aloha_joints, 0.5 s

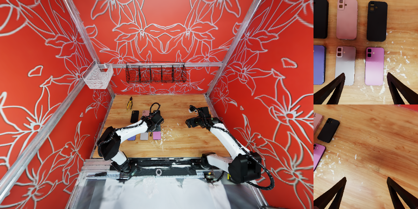R joints 11 65 50 -40 -6 -9, 290 -234 145, 53 20 -82, 35 -94 0, 93. L joints -46 90 61 -45 -18 -49, 260 92 91, 42 0 -91, 5 -100 3, 92. Camera -142 51 867, 65 0 -76, -1 -100 -1
[-0.812, 1.568, 1.071, -0.780, -0.319, -0.852, 0.99, 0.189, 1.139, 0.870, -0.705, -0.105, -0.161, 0.99]

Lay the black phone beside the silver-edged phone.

[-0.663, 1.450, 1.075, -0.901, -0.252, -0.662, 1.00, 0.189, 1.139, 0.870, -0.705, -0.105, -0.161, 1.00]
